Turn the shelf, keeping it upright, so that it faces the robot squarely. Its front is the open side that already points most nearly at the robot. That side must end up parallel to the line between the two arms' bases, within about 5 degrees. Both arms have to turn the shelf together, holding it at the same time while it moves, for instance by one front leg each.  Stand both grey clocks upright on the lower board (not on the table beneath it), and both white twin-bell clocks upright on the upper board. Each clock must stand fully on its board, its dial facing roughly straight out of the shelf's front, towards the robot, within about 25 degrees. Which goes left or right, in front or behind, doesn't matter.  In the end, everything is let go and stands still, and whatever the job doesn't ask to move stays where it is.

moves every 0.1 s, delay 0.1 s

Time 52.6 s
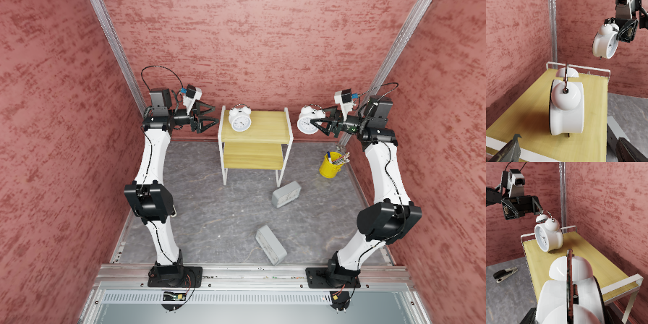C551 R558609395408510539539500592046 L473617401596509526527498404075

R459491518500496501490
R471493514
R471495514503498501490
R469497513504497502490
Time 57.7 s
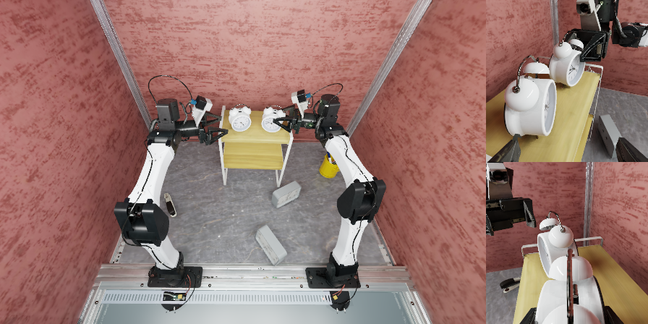C551 R528620406402505522522501598046 L482620388593514535535499406075

R495504500 L525514475503492500500
R495504500 L524518477504492500500
R495504500 L515511488504493499500
R495503500498501500531 L514514493504493499500
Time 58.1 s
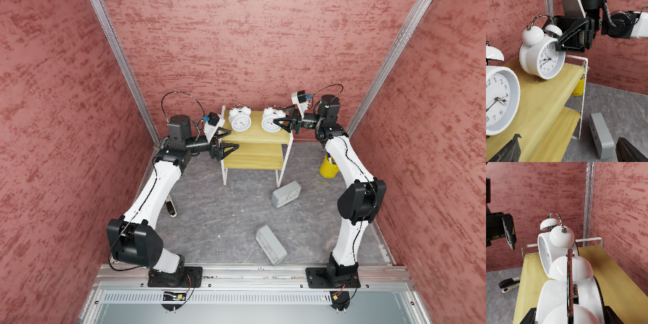C551 R528620406402505522522500598046 L492627378591515538538499408075

R495502500498502500531 L515519495504494498500
R496502501498502500527 L519529490503494498500
R496499500 L516519492503496498500
R496496500 L514517495504495497500
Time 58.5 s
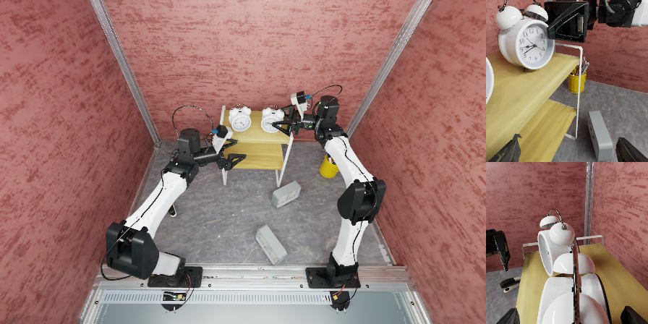C551 R528621406402505521521502598076 L498636374590515540541499409075

R497495500 L514517497505495496500
R497494500 L517527494504495496500
R497494500 L514520495504496497500
R501494498500501500500 L513518497505496497505
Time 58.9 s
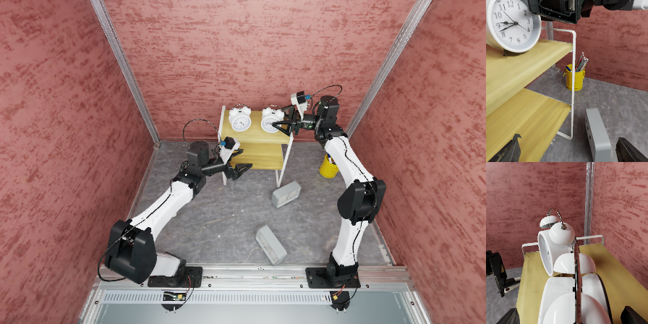C551 R528621406402505521521502598076 L504646371590514542542499409075

R505493496 L513519498505495496505
R508492494 L517529496504495496500
R507492493501500500500 L514525497502496497500
R516491491 L513526500502495497500
